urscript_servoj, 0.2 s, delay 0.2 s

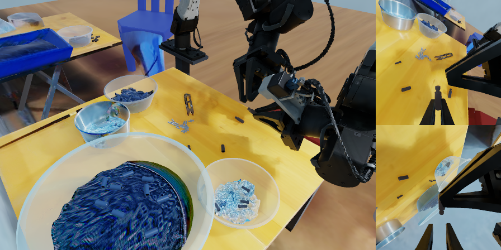R joints 77 116 81 -13 40 -95, 224 157 131, 75 35 -56, 12 76 64, 17. L joints 12 94 40 -51 69 78, 225 195 106, 10 -93 -34, -86 -25 44, 8. Camera 604 390 413, -51 -57 -65, -74 67 1
servoj([1.3373, 2.0173, 1.4094, -0.2194, 0.7053, -1.6511]) # right
rq_move(209) # right
servoj([0.2051, 1.6380, 0.7062, -0.8973, 1.2054, 1.3580]) # left
rq_move(234) # left

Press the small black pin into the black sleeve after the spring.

servoj([1.3268, 1.9744, 1.3975, -0.2634, 0.7216, -1.6230]) # right
rq_move(208) # right
servoj([0.2051, 1.6441, 0.7063, -0.8973, 1.2054, 1.3595]) # left
rq_move(255) # left
